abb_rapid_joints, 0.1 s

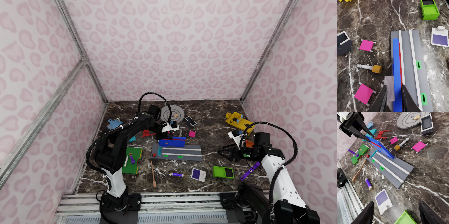R joints -18 52 37 -54 -55 -33, 207 -226 161, 43 72 -55, 57 -68 -45, 60. L joints -24 104 76 -43 43 64, 316 43 126, -6 -71 -70, -100 8 0, 23. Camera -140 64 874, 66 -1 -75, -2 -100 0
T_ROB_R: MoveAbsJ [-18.0,52.4,36.7,-53.6,-55.1,-33.4], vmax, fine, tool0;
T_ROB_R: g_MoveTo 60.1;
T_ROB_L: MoveAbsJ [-23.8,103.7,75.6,-42.7,42.6,63.9], vmax, fine, tool0;
T_ROB_L: g_MoveTo 22.6;

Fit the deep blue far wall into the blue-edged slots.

T_ROB_R: g_MoveTo 60.3;
T_ROB_L: MoveAbsJ [-18.4,102.3,80.7,-55.2,44.6,69.7], vmax, fine, tool0;
T_ROB_L: g_MoveTo 23.6;
